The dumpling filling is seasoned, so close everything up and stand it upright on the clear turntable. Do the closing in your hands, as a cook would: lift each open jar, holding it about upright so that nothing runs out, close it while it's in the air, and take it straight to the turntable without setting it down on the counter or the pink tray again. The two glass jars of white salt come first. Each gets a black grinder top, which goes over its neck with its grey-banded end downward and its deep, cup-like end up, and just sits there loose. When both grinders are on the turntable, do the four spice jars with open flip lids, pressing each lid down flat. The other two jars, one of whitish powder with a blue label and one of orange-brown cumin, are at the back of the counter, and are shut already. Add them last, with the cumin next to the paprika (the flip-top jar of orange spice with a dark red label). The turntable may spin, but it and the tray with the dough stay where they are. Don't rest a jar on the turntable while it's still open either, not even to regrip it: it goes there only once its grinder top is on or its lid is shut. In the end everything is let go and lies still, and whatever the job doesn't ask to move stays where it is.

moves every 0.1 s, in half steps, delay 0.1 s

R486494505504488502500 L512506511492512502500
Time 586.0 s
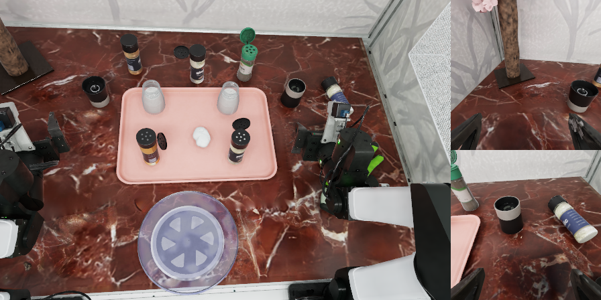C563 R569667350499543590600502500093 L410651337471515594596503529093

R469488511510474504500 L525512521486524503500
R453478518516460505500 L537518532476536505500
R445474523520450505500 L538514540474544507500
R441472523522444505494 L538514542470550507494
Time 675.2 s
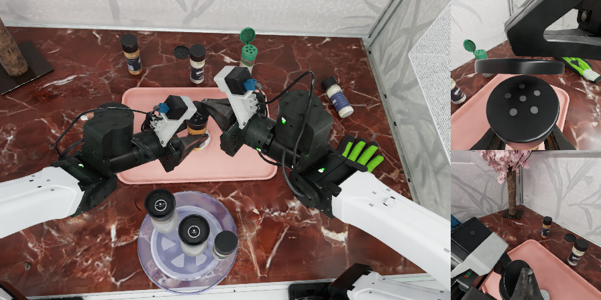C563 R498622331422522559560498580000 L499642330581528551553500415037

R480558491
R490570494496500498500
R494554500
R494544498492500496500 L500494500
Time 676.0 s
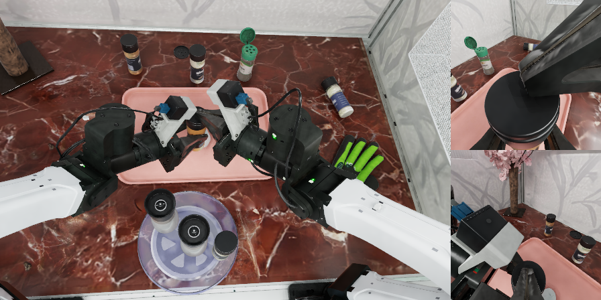C563 R496625328422522559560498580000 L499643331581528552554500416037

R508490492498498498500 L450506500492468508490
R508504492494498496500 L428492489490454510490
R515502489496498496500 L417478478490446508490
R512496491 L437484479490458506490
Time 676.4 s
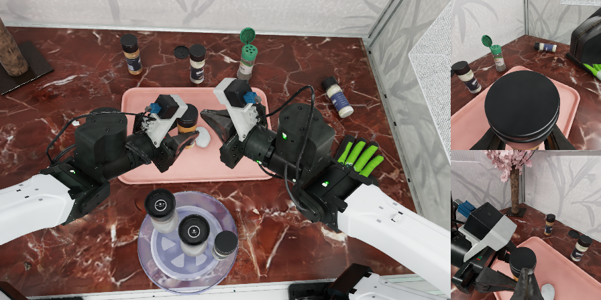C563 R499623326423523559560499580000 L492640330572529563565502424037

R515482489500496500500 L453482470492456506490
R517478487502496500500 L468486460490450508490
R515480489 L474500461488458507490
R511488513506496502500 L472484461492456506490
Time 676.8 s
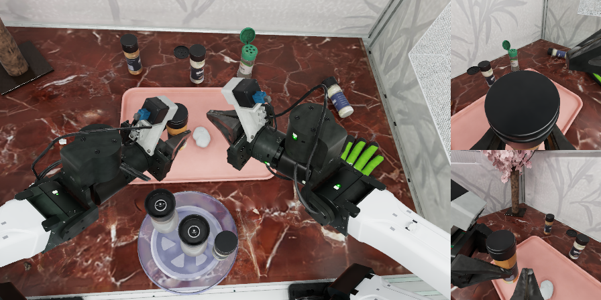C563 R501620324422523559560499580000 L490632324561528574577503436037

R506504536506496500500 L468474466494454504490
R506512544506496500500 L472472467496456504490
R499522556508496500514 L478460455498458500490
R495522564510496502507 L472458451500454500490
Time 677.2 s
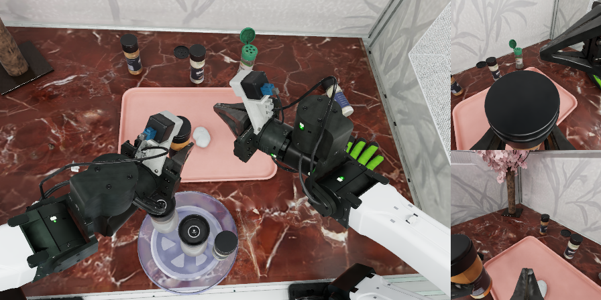C563 R504621329423523560561499579001 L490628316550529582585503447037

R493516554512496503505 L468472462498458502490
R493520558512498503515 L466480458498462504490
R495518560512496505519 L460488458498460506490
R497524566512498503510 L462490452498462508490
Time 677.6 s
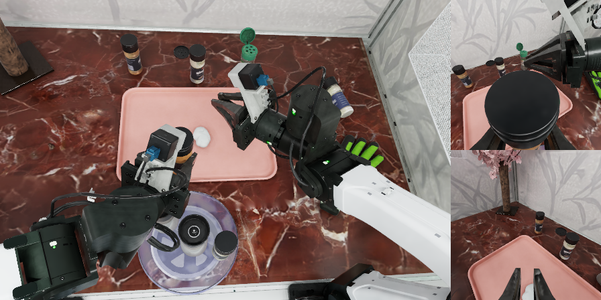C563 R504627338424523560562499579019 L491622307539528588591502459037

R499534570510498502522 L466488446500466508490
R497536568510498502522 L462492450500468508490
R497538572510498502512 L462500448502470510490
R497528556510498502500 L464508462501474512490
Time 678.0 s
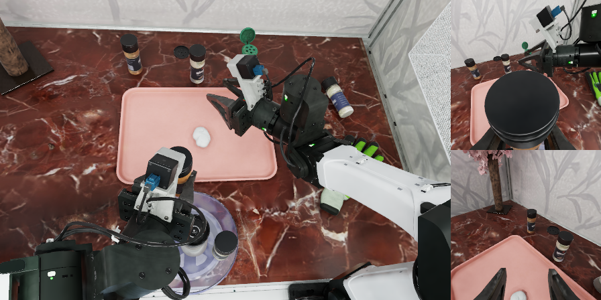C563 R505634349425523562563499578045 L491619297532528591594501467037

R499530554508498502518 L462510464503478512490
R499536558508498502518 L458508462504480510490
R501544566506498502510 L458504458506482510490
R505558566502500500500 L456504452506488508490
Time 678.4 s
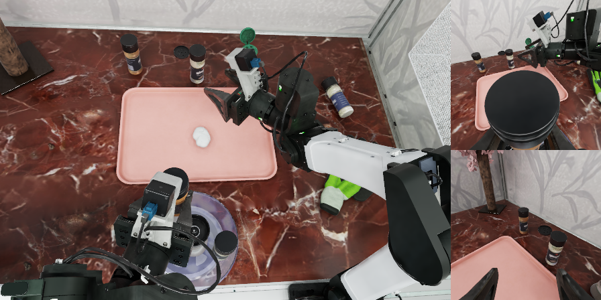C563 R505640359425522563564499577063 L490620289528529592596501471037

R505562564 L446510453506490506490
R504546550504498502500 L444510465508490506490
R502544544 L443528471508492504490
R502542538504498502500 L441544473508496502490
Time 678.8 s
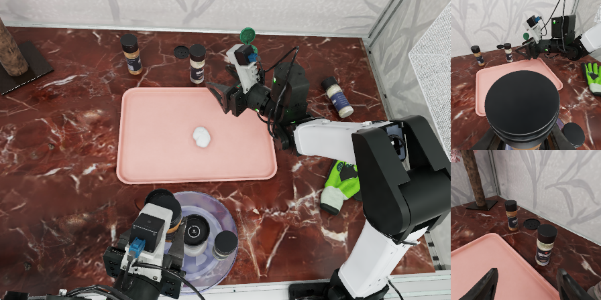C563 R506649369426523564565500576064 L488622280529530591595498470037

R500540540 L443556473508500502490
R502542536502500502500 L447570483508502502490
R505542530 L458572494508500496490
R505542528 L468576498508500492490
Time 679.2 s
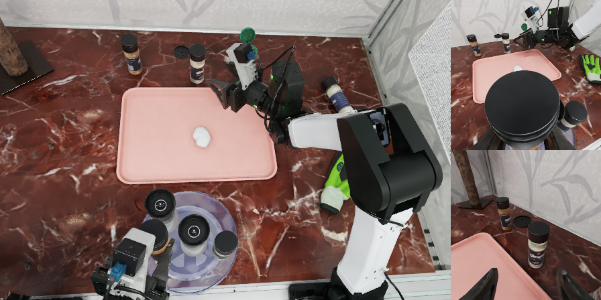C563 R507654375427521564566500575064 L483632274533531589594495467037

R503532518 L478548499508500494490
R503534518 L482542507508500498490
R501534516500500500500 L481540515508500500490
R501534516 L477544517510500506490
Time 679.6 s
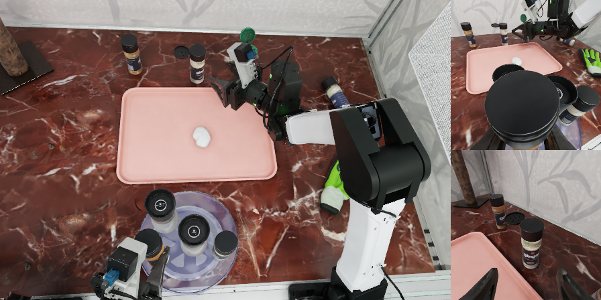C563 R507656379427521565566500575064 L481643273537531588593490465037

R501538512 L483542521511498513490
R502536510 L491534522509498512490
R504532510 L493528520509498514490
R504528506 L489530520507498516490
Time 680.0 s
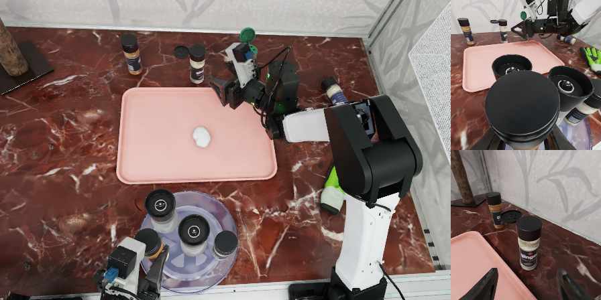C563 R506659381427521565566500575064 L481649275537529588593490464037

R502524502 L489526518507498514490
R502524500 L485528517507498514490
R500524500 L483528515507498514490
R500524500 L481526515507496516490
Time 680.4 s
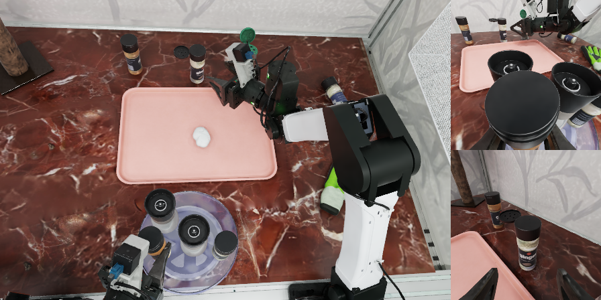C563 R507659381427521565566499575064 L481652277538528588593491463037

R500526500 L477524517507494516490
R502526500 L473524517507494518490
R502524500 L473522515507494518490
R502522500 L475520511507496518490
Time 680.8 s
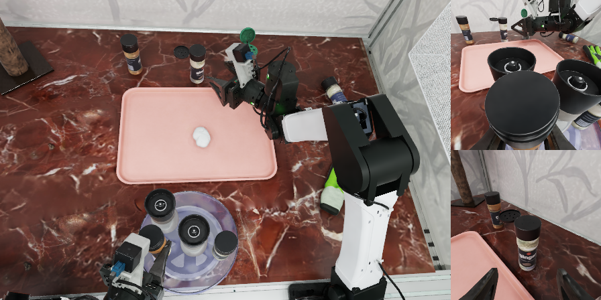C563 R507660381427520565566499575064 L481653278537528589593491464037

R502512500 L478516509507496516490
L476516509507496516490
L476516509507496518490
L476516509507496518490
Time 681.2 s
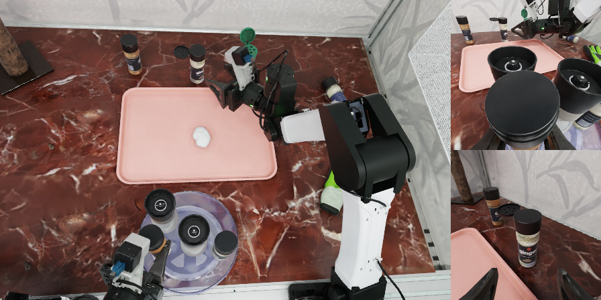C563 R507662381427521565566500575064 L481654278537527589593491464037

L478512509505496516490
L482508507505496512490
L488502505504496508490
L494500504
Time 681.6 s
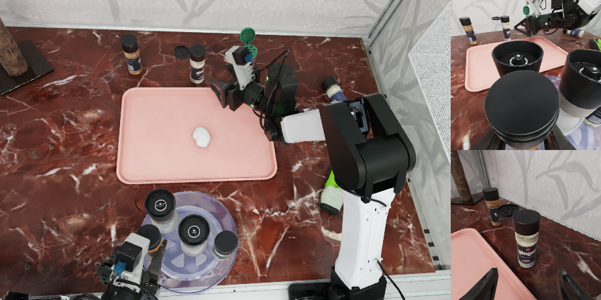C563 R507662381427521565567500575064 L479656279535528589593498464037

L496498502
hold
L502496500
L504496500
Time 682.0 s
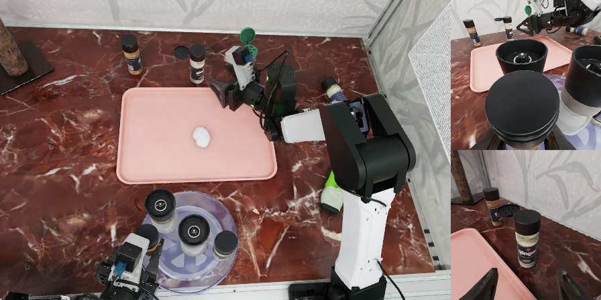C563 R507662381427521565566500575064 L478656279533528590594502465037

L504496500
L504496500
L504496500
L504496498
L504496498
L504496498
L504496498
L504496498
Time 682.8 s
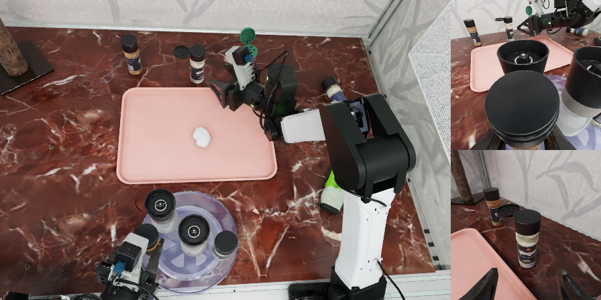C563 R507662381427521565566500575064 L478656279533528590594501466037

L504496498
hold
hold
hold
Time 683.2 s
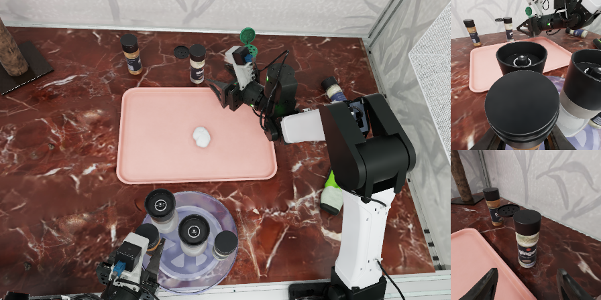C563 R507662381427521565566500575064 L478656279533528590594500466037

hold
R479514517496502498500 L502510500502496494490
R458524536492506498500 L502520500505492488490
R460524538492506498500 L502520500505492488490
R448524540492504498500 L498526500502496494490
R440522541494502500500 L496530500500500500490
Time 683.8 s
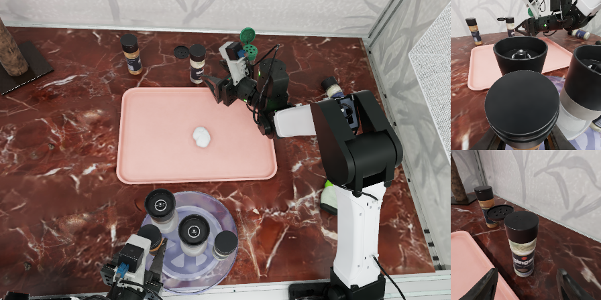C563 R503664386428522565567500574064 L479658279531526592595497469037

R450516540 L492530500
R454516534 L488530501500502508490
R459516528496502498500 L488526501500502508490
R471504525502502500500 L488518499500502508514
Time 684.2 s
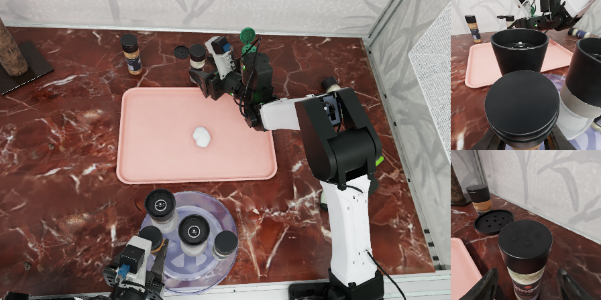C563 R495667392427523565566501575064 L479660279531525592595496469037

R485496515504500502500 L492510500500502508514
R494496504 L488512499500502510514
R496494504 L484518501499500512500
R498494504 L486506493502502508500
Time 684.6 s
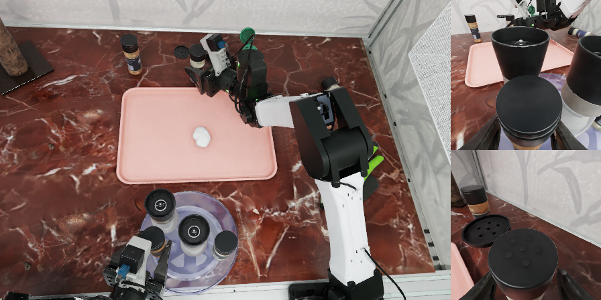C563 R493667394427522565566500575064 L479660279531526592595497469051

R498494506 L487494485502504506500
R498494504 L483482477502508504500
R498494504 L479474471502510504500
R498494504 L475476471502510506500
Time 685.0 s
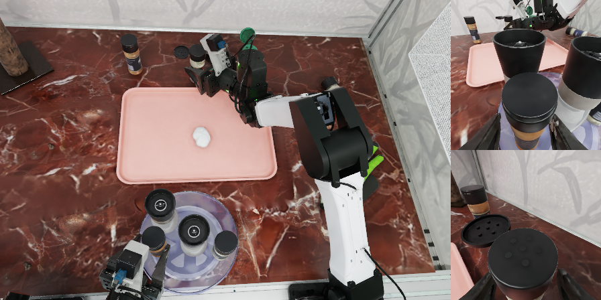C563 R493667394427522565566500575064 L479658277533525591594496466051

R498494504 L471482471504508510500
R498494502 L469486475503508512500
L469488477503508512500
L465488478503508512500
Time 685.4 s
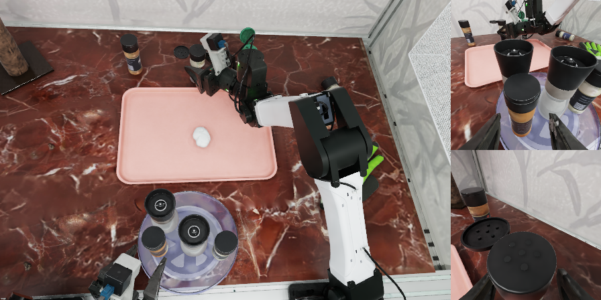C563 R493667395427521565566500575064 L478654271540525588592495460051

L467490480503508514500
L471496489505504514500
L470498495505502512460
L472498497505502512460
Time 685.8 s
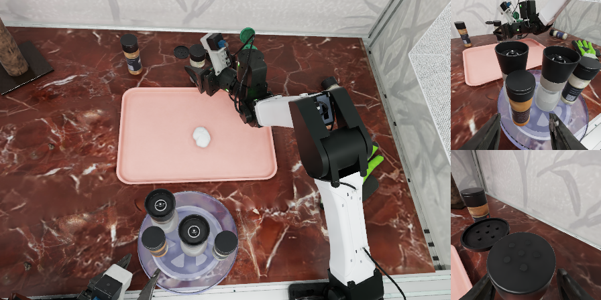C563 R493666395427521565567500575064 L476651267544526586590495456042

L474496495503502512467
L476494495503502512488
L480498499505500512500
L482502499503500512500
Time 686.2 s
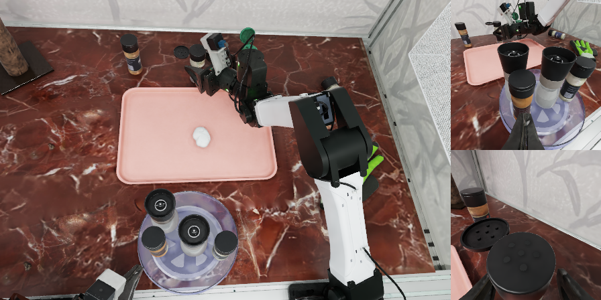C563 R493666395427521565567500575064 L475649265545526585589495455000

L486502499504498510500
L488502499504498510500
L488504503504498510500
L486508505503500512500
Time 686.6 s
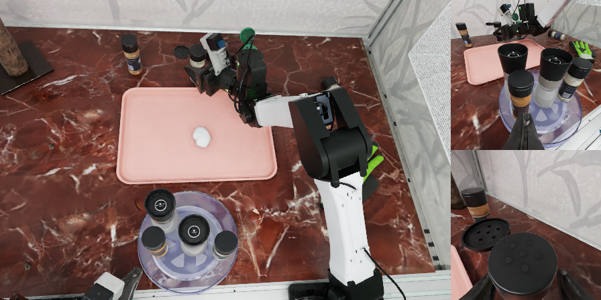C563 R493666395427521565566500575064 L475649264545526586589494455000

L486508507503500512500
L486508505503500512500
L486508505503500512500
L488508505503500512500
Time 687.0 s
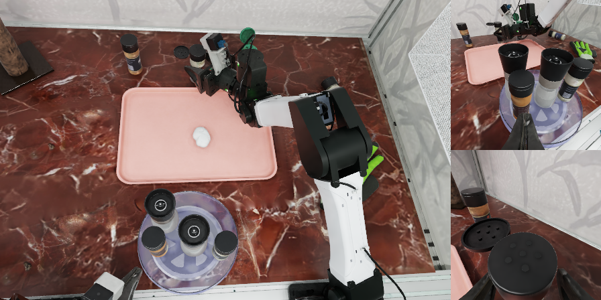C563 R493666395427521565566500575064 L474649264544526586589495456000

L490508506504500510500
L492508504502500508500
L492508502502500506500
L496506502
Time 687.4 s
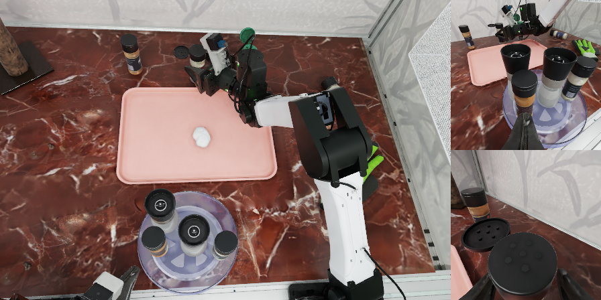C563 R493666395427521565566500575064 L473649264543526586590498456000

L498504500
hold
hold
hold
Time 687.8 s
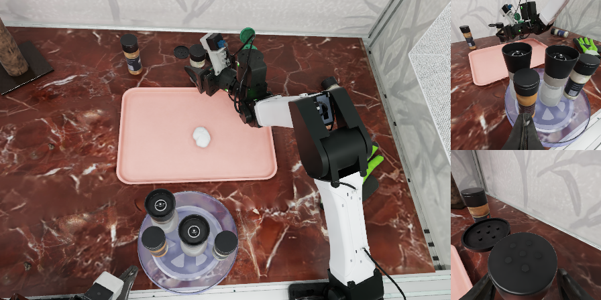C563 R493666395427521565566500575064 L473649265543526586590500456000

hold
hold
R500500500500500500460 L504496502496498504500
R500500500500500500460 L506490504492498510500
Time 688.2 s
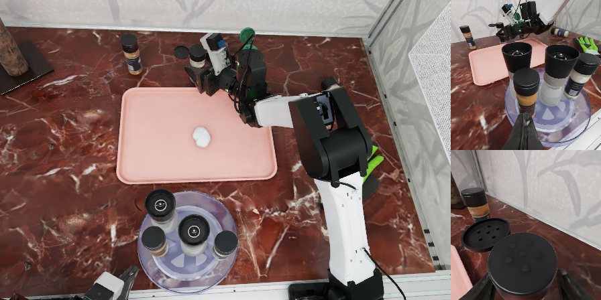C563 R493666395427521565566500575055 L473650265543527586590500456000

R500500500500500500460 L516476505485496513500
R500500500500500500464 L528462503481496513500
R500500500500500500464 L548448508475496513500
R500500500500500500464 L557446515471498515500
